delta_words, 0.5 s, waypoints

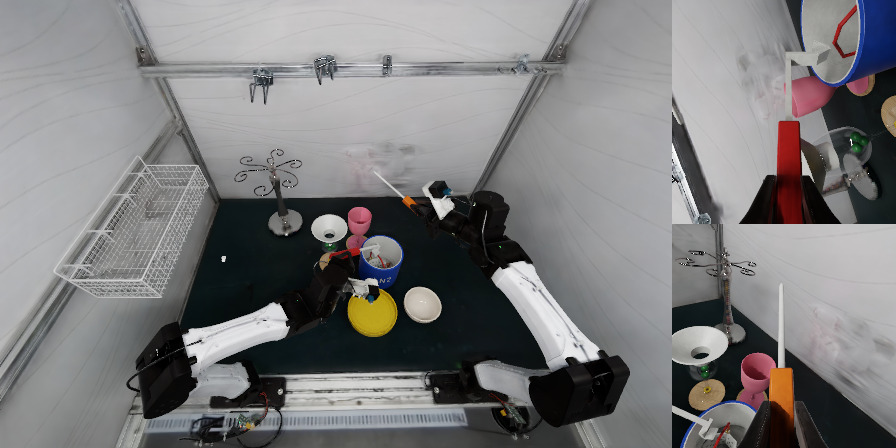R 217 534 508, -62 23 75, 71 -24 66, 18. L 27 648 417, 34 29 89, -32 93 -18, 18. Camera 888, 0 77 64, 100 0 0

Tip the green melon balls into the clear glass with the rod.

R right 0 tipaway 0 close 18 L left 10 up 44 near 5 tipaway 2 tipright 4 close 18
